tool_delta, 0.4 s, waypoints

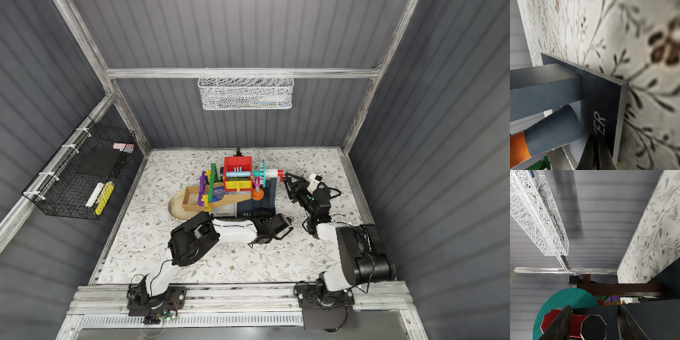R 129 694 512, -53 0 85, 0 100 0, 42. L 30 875 442, -1 61 79, 2 79 -61, 0. Camera 894, -1 78 63, 100 1 0

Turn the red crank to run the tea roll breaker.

R500499500500500501492 L498510503496500502500
